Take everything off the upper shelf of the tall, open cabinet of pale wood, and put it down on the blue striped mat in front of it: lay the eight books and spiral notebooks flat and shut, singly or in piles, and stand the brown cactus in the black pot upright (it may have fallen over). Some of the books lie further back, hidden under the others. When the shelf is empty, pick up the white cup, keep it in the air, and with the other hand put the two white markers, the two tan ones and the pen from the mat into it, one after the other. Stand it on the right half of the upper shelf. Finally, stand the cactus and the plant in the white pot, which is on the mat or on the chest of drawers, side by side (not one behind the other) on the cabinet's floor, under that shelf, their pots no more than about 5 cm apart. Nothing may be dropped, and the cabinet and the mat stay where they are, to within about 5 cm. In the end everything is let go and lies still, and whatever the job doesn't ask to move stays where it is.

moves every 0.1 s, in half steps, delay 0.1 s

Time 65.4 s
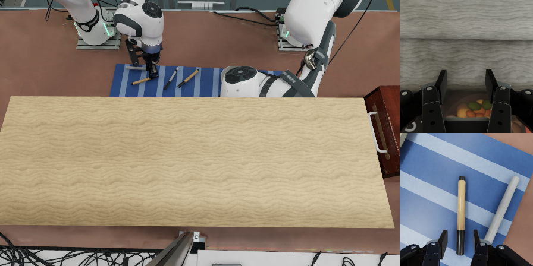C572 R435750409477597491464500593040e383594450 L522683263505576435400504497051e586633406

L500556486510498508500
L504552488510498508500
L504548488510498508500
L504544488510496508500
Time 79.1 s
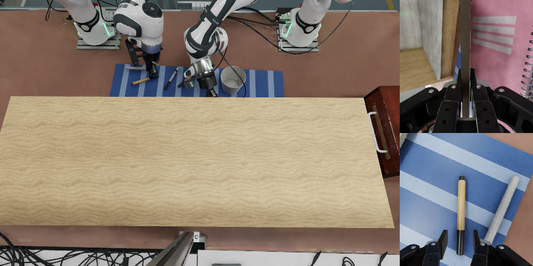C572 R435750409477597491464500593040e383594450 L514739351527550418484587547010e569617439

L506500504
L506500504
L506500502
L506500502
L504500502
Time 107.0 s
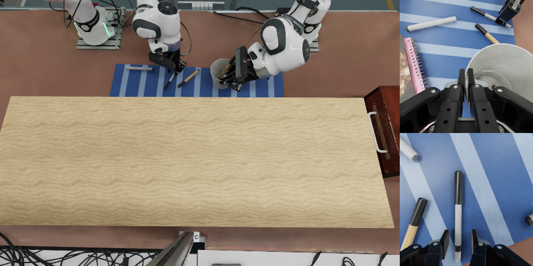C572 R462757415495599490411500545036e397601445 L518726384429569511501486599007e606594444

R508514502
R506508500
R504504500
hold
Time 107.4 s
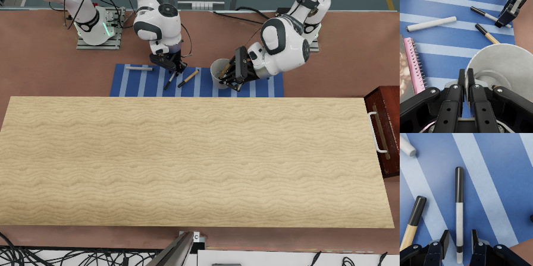C572 R463759415495599491411500545036e398602444 L518726384429569510501486599007e606594444

R500496500
R498496500
R498496500
R496496500
R496496500
R496496500
R496496500
R498496500
R498496500500498500464
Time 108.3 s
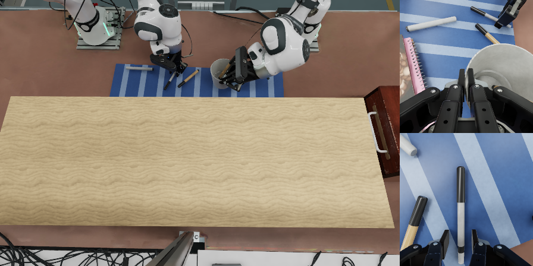C572 R464759415495599491411500546036e398602444 L518726384429569510501486599007e606594444

R498496500500498500464
R498496500500498500465
R498496500500498500480
R498496500500498500489
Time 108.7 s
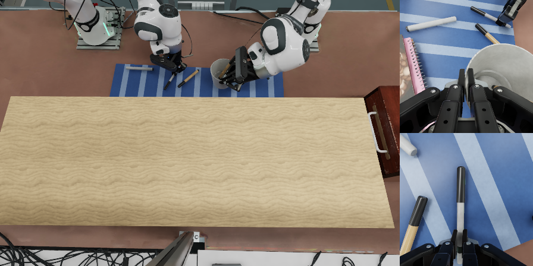C572 R464759415495599490411500545010e398602444 L518726384429569510501486599007e606594444

R498496500500498500489
R498496500500498500489
R498496500
R498496500
R498496500
R496496500
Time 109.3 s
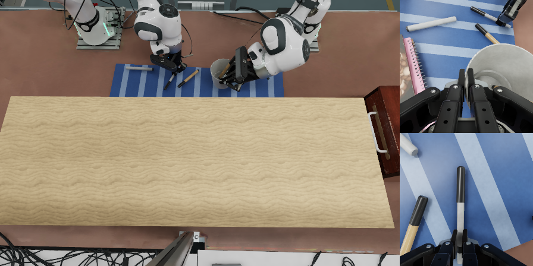C572 R464759415495599490411500545010e398602444 L518726384429569510501486599007e606594444

R496498502
R496498502
R496500502
hold
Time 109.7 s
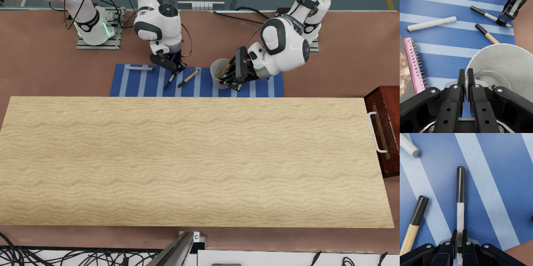C572 R464759415495599490410500544010e398602444 L518726384429569510501486599007e606594444

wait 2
R502474500
R504448500502502498490
R526404496512508490490
R544370493522514482490
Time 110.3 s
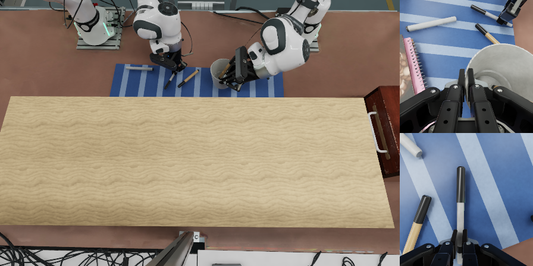C572 R465756415497600491411501545010e396600445 L518726384429569510501486599007e606594444

R562342489530516476490
R572330485532518472490
R584328487536520468490
R594334489538522466490
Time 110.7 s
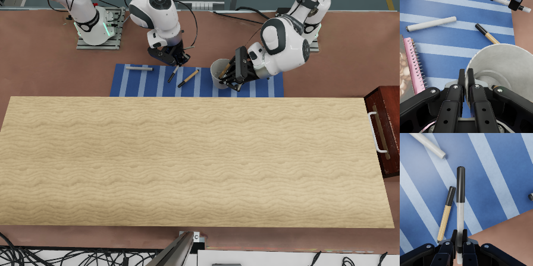C572 R473734413510599504415506553010e385594452 L518726384429569510501486599007e606594444

R610342489544522461490
R622350489550524457490
R638364484555526451490
R650374480559528447490
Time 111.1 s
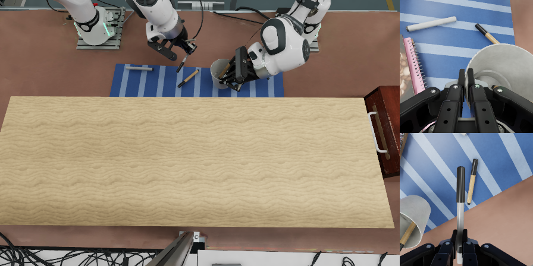C572 R487709411532593521425511565010e379592456 L518726384429569510501486599007e606594444

R664400474565530443490
R678426468569532439490
R680466464569530439490
R676496460567528441490
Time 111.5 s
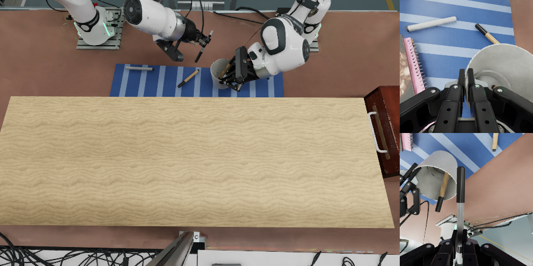C572 R506691409561571536440511579010e381593452 L518726384429569510501486599007e606594444

R638536464553520455490
R604564467542514468490
R564578471528508480490
R540582478520506486490
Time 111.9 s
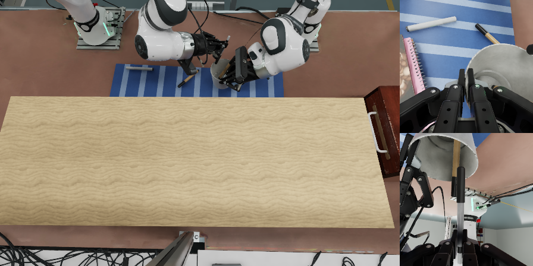C572 R521696406577548542450503587010e389600438 L517726384429569510501486599007e606594444

R526582482514504490490
R518582484510504490490
R518580484510504492490
R518580484508504492490
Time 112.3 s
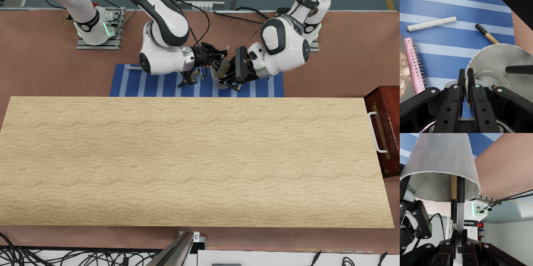C572 R521708405578545544450502587010e393606431 L517726384429569510501486599007e606594444

R520558484508504494490
R524538482508506494490
R528518482508506494490
R528510484506506494490
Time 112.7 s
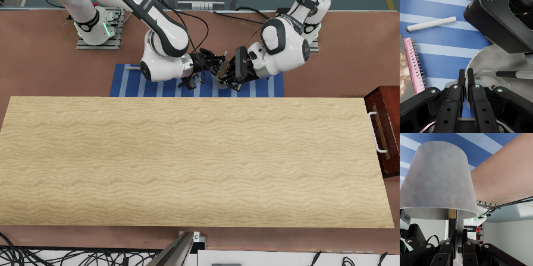C572 R520716405578544545450501586010e394609427 L517726384429569511501486599007e606594444

R528508484506506496490
R526508486506506496490
R524512488506504496490
R518512492506504498490
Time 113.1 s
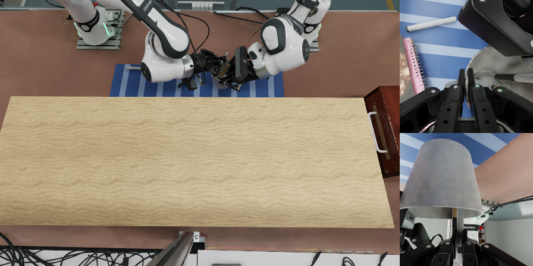C572 R522715404579542544451501587010e395610426 L517726384429569511501486599007e606594444

R512510496
R506504500
hold
R498494502
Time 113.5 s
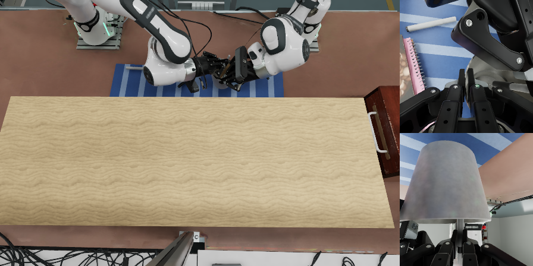C572 R524717403580540544452499588010e396613424 L517726384429569511501486599007e606594444

R496494502
R494496502
R494496502
R494496502
R494496502
R494496502
R494496502
R494496502498500500526
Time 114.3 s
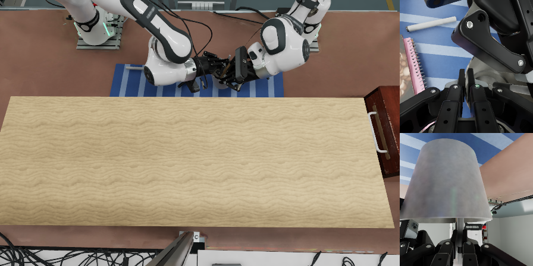C572 R524717403580540544452499588010e396613424 L517726384429569510501486599007e606594444

R494496502498500500526
R494498502498500500526
R494500504500498500516
R494502502
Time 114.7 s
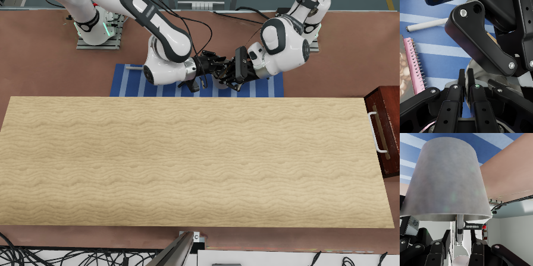C572 R524717403580541544452500588033e396613424 L517726384429569510501486599007e606594444

R496502502
hold
hold
hold
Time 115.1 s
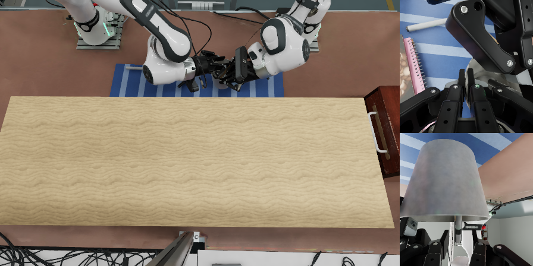C572 R524717403580541544452500588035e396612424 L517726384429569510501486599007e606594444

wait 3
R490482494
R480466488
R462448484498496508500
R444438487496492518500
R434450503490484542500
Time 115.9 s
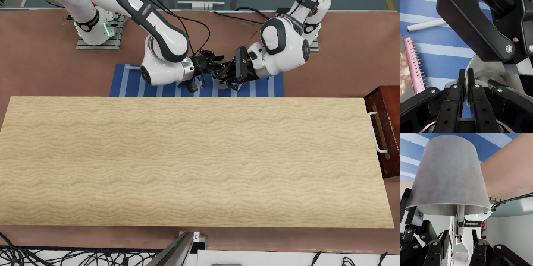C572 R521713401580541545451500587035e394610425 L517726384429569510501486599007e606594444

R430466517487478560500
R432488529479474574500
R436504535473474578500
R442528533465478578500
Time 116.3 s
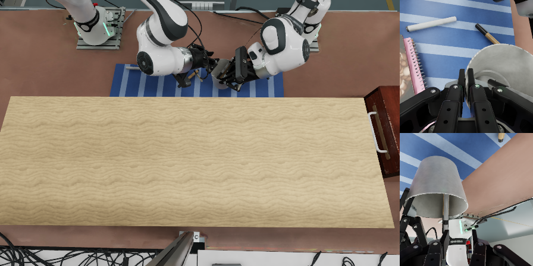C572 R510709403558564550441491580035e391604433 L517726384429569510501486599007e606594444

R444548529457480575500
R442578525447482569500
R440598523441484563500
R442622521435486551500
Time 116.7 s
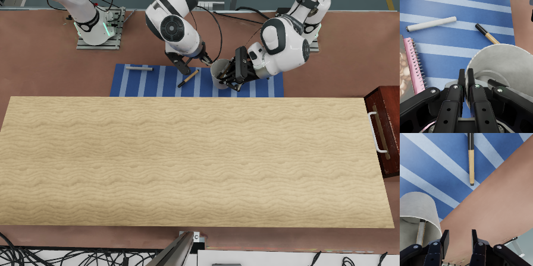C572 R499716409521590538436483575035e394601440 L517726384429569510501486599007e606594444

R444638521430486541500
R452644519436488529500
R460642518442488521500
R484622508462492510500
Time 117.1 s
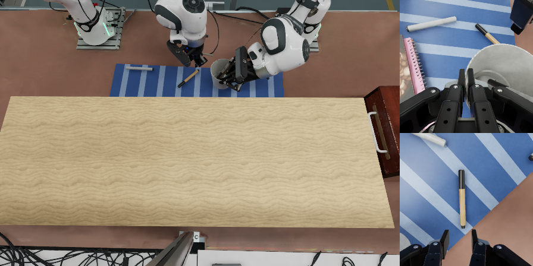C572 R488735413495600506433492574035e399602446 L517726384429569510501486599007e606594444

R504604500478496502500
R520568490488498498500
R526540484492500496500
R528520486494500496500
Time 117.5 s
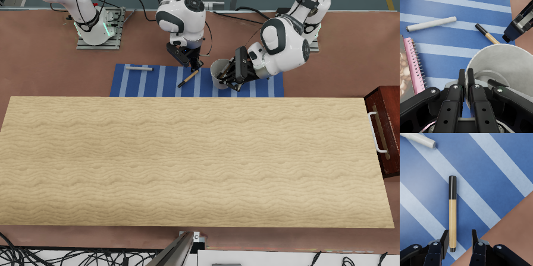C572 R483749415490599496431497572035e404604447 L517726384429569510501486599007e606594444

R530510490494500496500
R532508492494498496500
R532508492494498496500
R528510494494500496500
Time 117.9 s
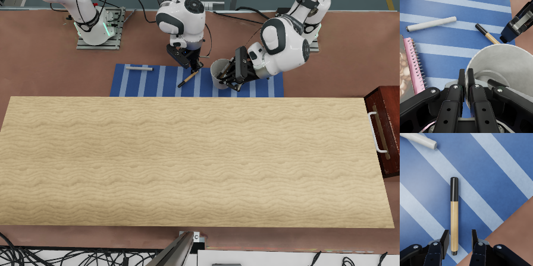C572 R484749414491599495431498572035e405605447 L517726384429569510501486599007e606594444

R520512496
R512512498
R504508498
hold
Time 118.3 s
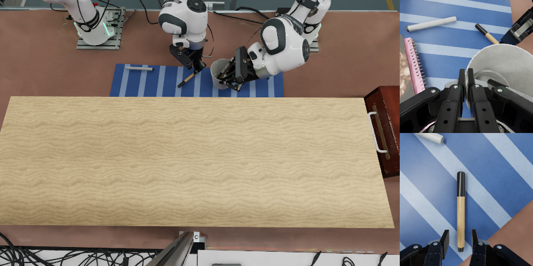C572 R487751413492599492431500572035e407606447 L517726384429569510501486599007e606594444

R498496498
R498494500
R498494502
R496496502
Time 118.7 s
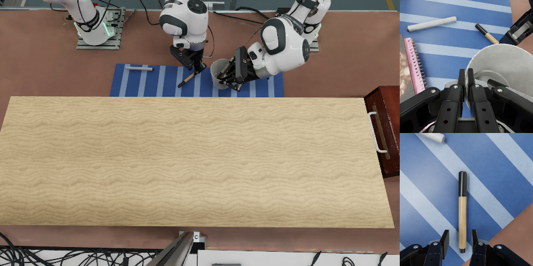C572 R487751413492599492431500572035e407607447 L517726384429569510501486599007e606594444

R496496502
R496496502
R496496502
R496496502
R496496502
R496510502
R496524502
R496536502
R496546502
R498548500
R500546498
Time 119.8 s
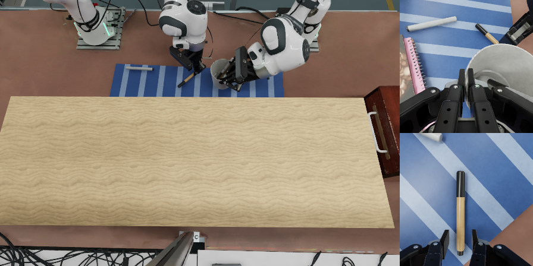C572 R486754413492599492431500572035e408608446 L517726384429569510501486599007e606594444

R502534498
R504524498
R506516496
R506512496
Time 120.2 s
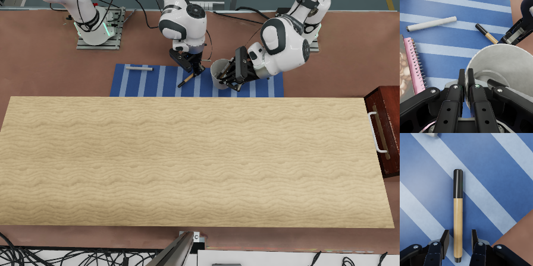C572 R486757414492599493431500572035e410609445 L517726384429569510501486599007e606594444

R506512496
R506512496
R506512498
R506508498
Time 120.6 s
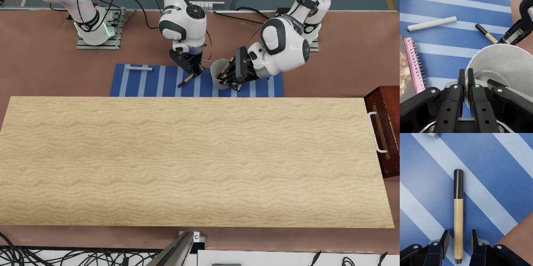C572 R486758413492599492431500572035e410610445 L517726384429569510501486599007e606594444

R504504500
hold
hold
hold
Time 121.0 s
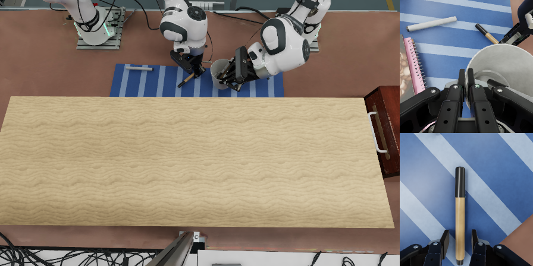C572 R487759413492599492431500572035e411611445 L518726384429569510501486599007e606594444

hold
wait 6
R498498500502498500464
R498498500502498500464
R498498500502498500465
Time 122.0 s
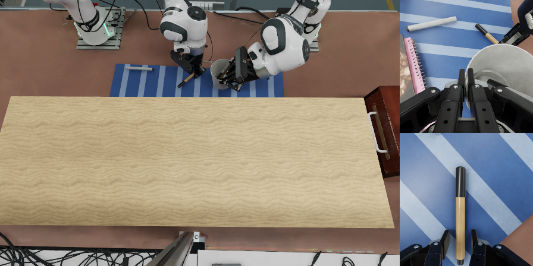C572 R487759413492599492431500572027e411611445 L518726384429569510501486599007e606594444

R498498500502498500480
R498498500502498500487
R498498500502498500487
R498498500502498500487
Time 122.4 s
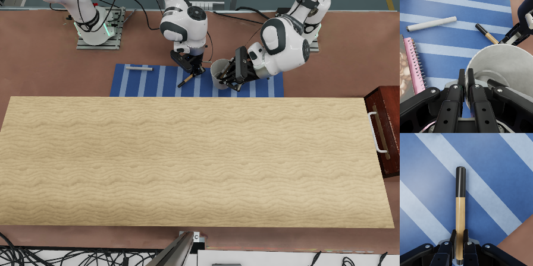C572 R487759413492599492431500572012e411611445 L518726384429569510501486599007e606594444

hold
hold
R498498502
R500498504
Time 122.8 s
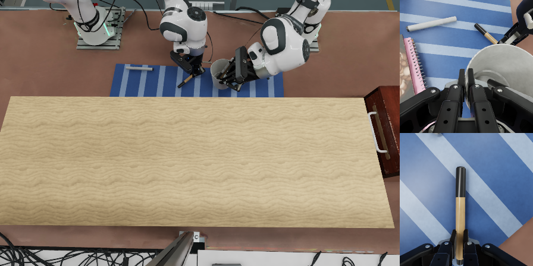C572 R486759412492599492430500572012e411611445 L517726384429569510501486599007e606594444

R500498506
R500498506
R500498504
R500498504
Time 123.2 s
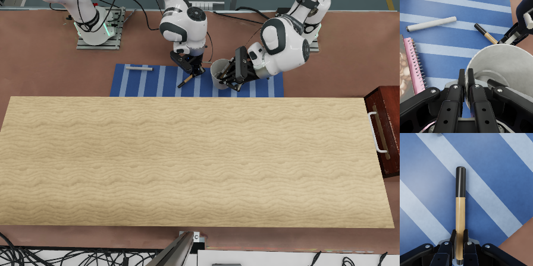C572 R487759413493599493430500572012e411611444 L517726384429569510501486599007e606594444

R498498502
hold
hold
hold
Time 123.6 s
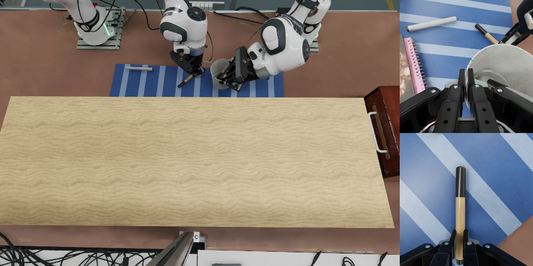C572 R487759413493600493430500572012e411611444 L517726384429569510501486599007e606594444

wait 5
R498474500
R498450500
R498406502508504488490
R498370504516506478490
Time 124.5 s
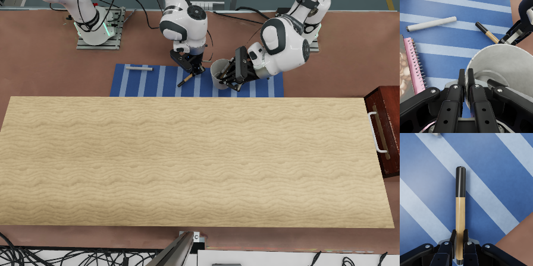C572 R487756413493600494431499572012e408609445 L517726384429569510501486599007e606594444

R492340502522508468490
R482324498524508464490
R484318498526508460490
R490320500527510456490
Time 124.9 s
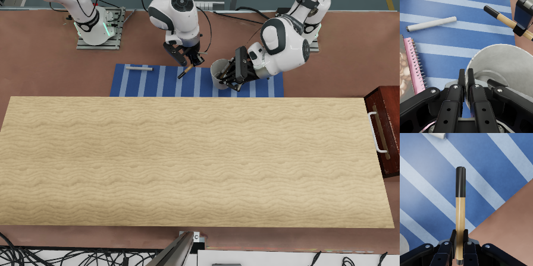C572 R488734414510599508434501575012e395599449 L517726384429569510501486599006e606594444

R516328496531512450490
R538336490535514446490
R574356479541514440490
R604374469545516435490
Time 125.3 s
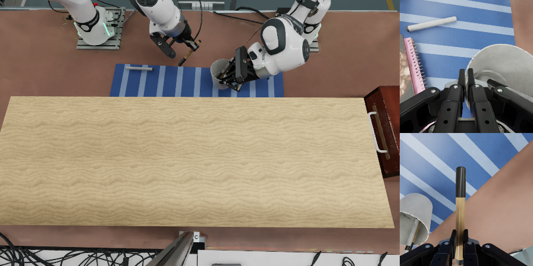C572 R491707414537589524439504579012e380592457 L517726384429569510501486599006e606594444

R637412454547516435490
R661446442547516437490
R671488436545512445490
R677520432543510449490
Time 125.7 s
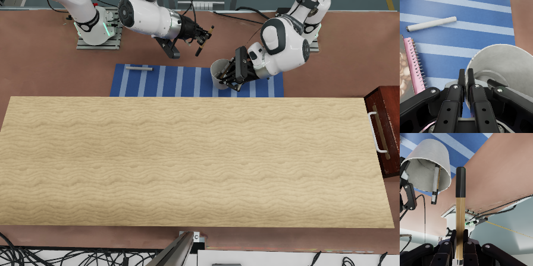C572 R507688413568563538448505585012e380592454 L517726384429569510501486599006e606594444

R637562436534508466490
R597588445524506478490
R553602455514504490490
R528600466508502494490
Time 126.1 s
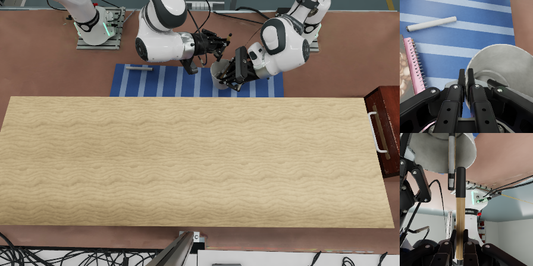C572 R523694407579543543451502587012e391600440 L517726384429569510501486599006e606594444

R512596472506502498490
R506594476
R504590478
R504590480
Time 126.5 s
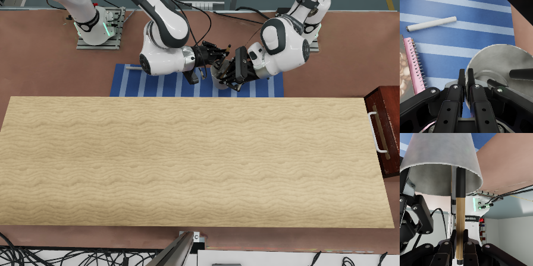C572 R523706405580541544451501587012e395606433 L517726384429569510501486599006e606594444

R508570482
R512552482
R516534482
R516524484
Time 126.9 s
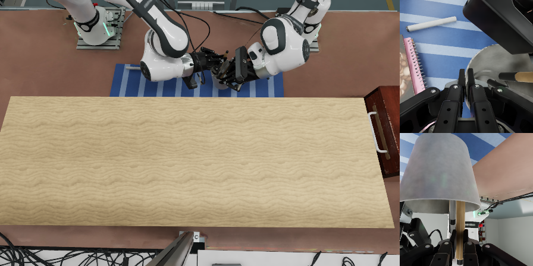C572 R522713405580541544451501587012e397609430 L517726384429569510501486599006e606594444

R516522484
R514524486
R512524486
R510520490
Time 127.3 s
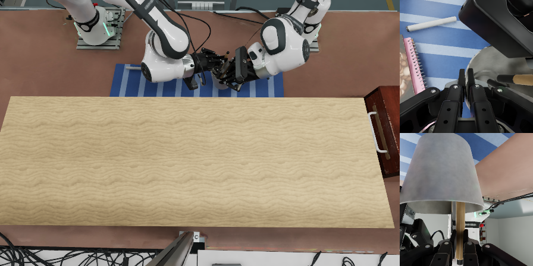C572 R523714404580541544451501587012e398610429 L518726384429570510501486599006e606594444

R506516492
R504510496 L496494502
R500506500 L494490502
R498504502 L494490502
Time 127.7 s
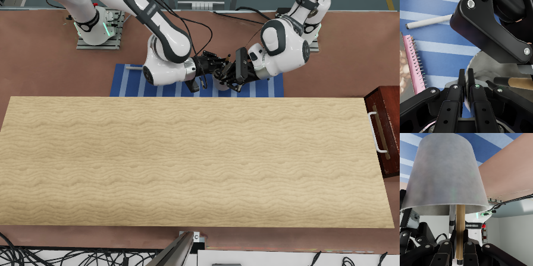C572 R524716402580540544452500588012e399612428 L518727384429570511501486599007e606594444

R496502504 L494490502
R496502504 L496490500
R496502504 L498490500
R496500502 L500494502
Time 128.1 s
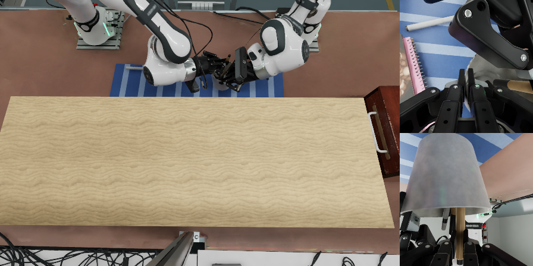C572 R524716402580540544452499588012e399612427 L517727384429570511502487599007e606594444

R496500502 L502496504
R496500502 L504496504
R496500502 L504498504
R496500502 L504498506
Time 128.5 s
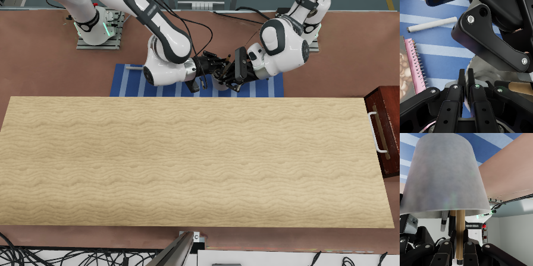C572 R524716402580540544452499588012e399612427 L517726384429569510502487599007e606594444

R496500502 L504498506
L504500506
L506502506
R498496500 L508506506
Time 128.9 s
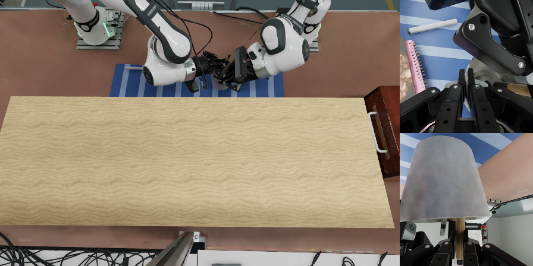C572 R524717403580540544452499588012e399612427 L517725384428569510501486599007e606594444

R500494500 L506508504
R500494500 L504506502
R500494500 L502504500
R500494500
